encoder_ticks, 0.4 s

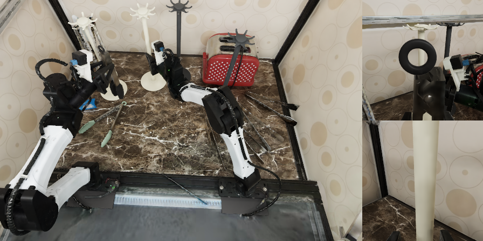R joints 38 132 95 40 0 0, 528 109 219, 79 61 4, 62 -79 -1, 37. L joints -1 51 40 13 27 0, 331 227 341, 89 -46 2, -46 -89 0, 27. Camera -158 -40 862, 48 0 -88, 4 -100 2
2484,3554,3124,2503,2049,2044,37,2037,2632,2504,2196,2350,2046,27

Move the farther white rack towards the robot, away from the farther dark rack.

2478,3612,3192,2467,2043,2043,36,2037,2632,2504,2196,2350,2046,0
